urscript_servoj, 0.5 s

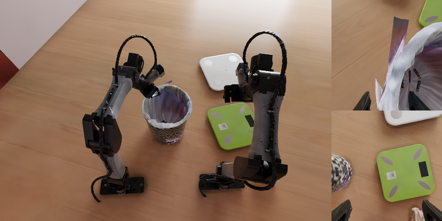R joints -13 76 97 -85 -6 -10, 269 -275 309, 46 1 -89, -2 -100 -2, 93. L joints -14 101 96 -59 26 36, 388 61 220, 28 -51 -81, -84 -55 5, 49. Camera -169 23 917, 54 -1 -84, -4 -100 -2
servoj([-0.2305, 1.3289, 1.6953, -1.4758, -0.1064, -0.1823]) # right
rq_move(0) # right
servoj([-0.2365, 1.7589, 1.6703, -1.0301, 0.4507, 0.6334]) # left
rq_move(120) # left

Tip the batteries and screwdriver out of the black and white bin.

servoj([-0.2465, 1.7590, 1.6516, -0.9876, 0.4411, 0.6265]) # left
rq_move(255) # left
